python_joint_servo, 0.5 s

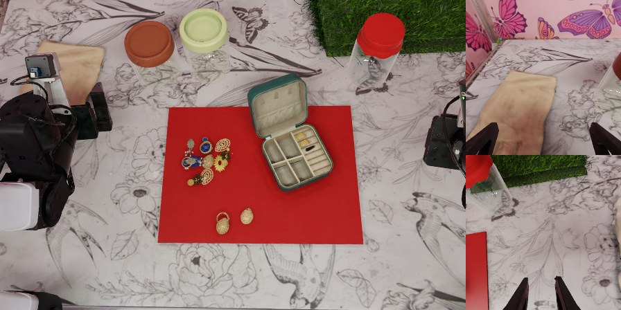R joints 14 62 35 -26 17 19, 286 -275 120, 63 -11 -77, -16 -99 1, 29. L joints -2 90 19 48 -9 1, 380 319 91, 92 13 -38, 11 -99 -7, 95. Camera -1 4 720, 39 6 -92, 2 -100 -6
right.servo_j([0.251, 1.090, 0.616, -0.452, 0.288, 0.336])
right.gripper.move(0.029)
left.servo_j([-0.035, 1.574, 0.333, 0.844, -0.155, 0.017])
left.gripper.move(0.095)

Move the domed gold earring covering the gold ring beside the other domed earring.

right.servo_j([0.520, 1.157, 0.769, -0.845, 0.348, 0.691])
